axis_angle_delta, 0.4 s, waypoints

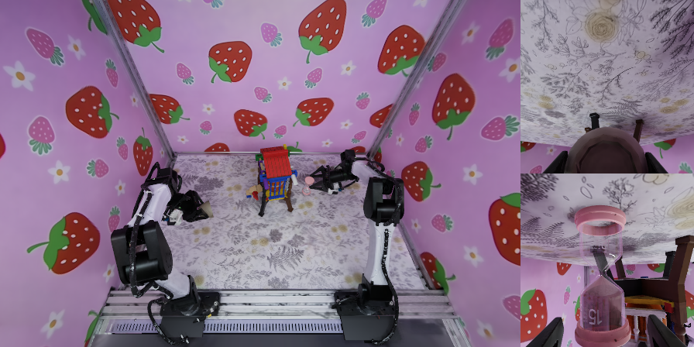R 486 -189 92, 15 84 -53, -98 19 2, 65. L 303 287 139, 19 -48 -86, 92 39 -2, 58. Camera -124 55 882, 64 0 -77, 0 -100 -1

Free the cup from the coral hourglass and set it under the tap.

right position: -0.3 -3.3 3.6; rotation: 0.14 -0.76 -0.64 0.8; gripper: 6.6
left rotation: -0.22 0.47 0.86 0.1; gripper: 5.2
